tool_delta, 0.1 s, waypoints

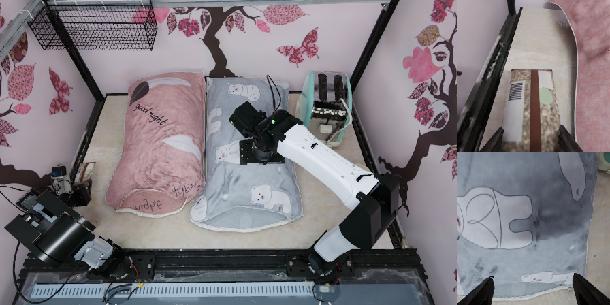R 82 662 437, 2 93 36, 100 -3 1, 77. L -521 802 430, -4 44 90, 100 -5 7, 49. Camera 869, -1 82 57, 100 2 0

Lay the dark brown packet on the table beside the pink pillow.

R508499498502505501501 L491497508490506516457
